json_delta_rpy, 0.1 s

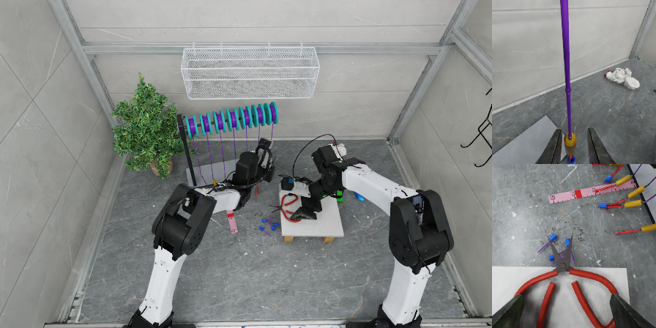R 356 -84 104, 0 62 -79, 100 -1 0, 84. L 533 -23 139, 81 -53 -24, -54 -84 1, 28. Camera -120 71 895, 64 -1 -77, -1 -100 0

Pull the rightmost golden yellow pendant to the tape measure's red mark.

{"left": {"position": {"x": -0.2, "y": 0.0, "z": 0.4}, "grip": 0.30}}
